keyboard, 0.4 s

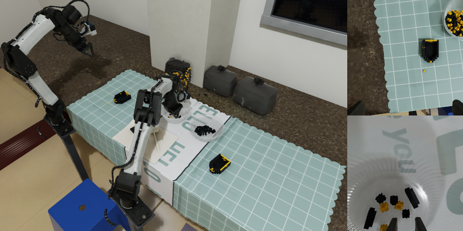R 10 894 948, 21 98 7, 61 -8 -79, 19. L -443 611 1126, 33 89 31, 71 -2 -70, 94. Camera 921, 0 69 73, 100 0 0

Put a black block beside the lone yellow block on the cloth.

R> f5 s1 k1 x1
